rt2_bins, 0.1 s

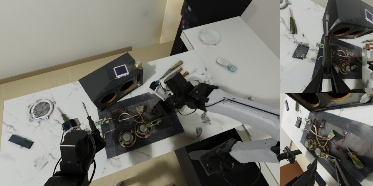R 309 -101 110, 18 58 -80, 37 -79 -49, 45. L 311 172 155, 59 -21 -78, 10 -94 33, 20. Camera 171 40 720, 37 -17 -91, -41 -91 0

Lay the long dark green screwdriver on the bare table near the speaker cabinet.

0 127 123 124 125 125 135 132 139 133 125 134 128 133 255
